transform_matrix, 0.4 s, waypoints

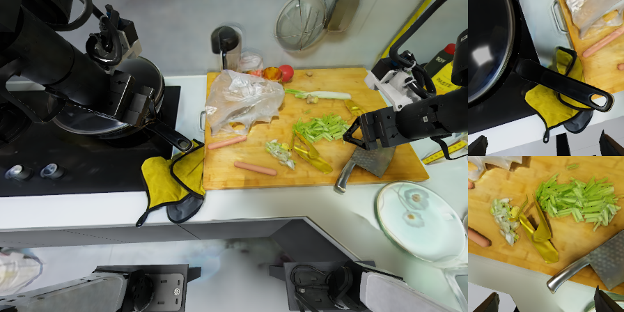R 290 -265 222, 43 16 -89, 28 -96 -3, 75. L 305 202 282, 36 -6 -93, -30 -95 -6, 92. Camera 58 10 546, 48 -1 -87, -2 -100 0
right matrix: 0.858 0.276 0.432 0.290 0.231 -0.960 0.155 -0.265 0.458 -0.033 -0.888 0.222; gripper: 0.075
left matrix: 0.880 -0.304 0.364 0.305 -0.305 -0.951 -0.056 0.202 0.363 -0.062 -0.930 0.282; gripper: 0.092

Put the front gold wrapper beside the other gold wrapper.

right matrix: 0.729 0.535 0.427 0.302 0.430 -0.843 0.324 -0.249 0.533 -0.052 -0.844 0.165; gripper: 0.066
left matrix: 0.754 -0.565 0.334 0.330 -0.573 -0.815 -0.084 0.142 0.320 -0.128 -0.939 0.276
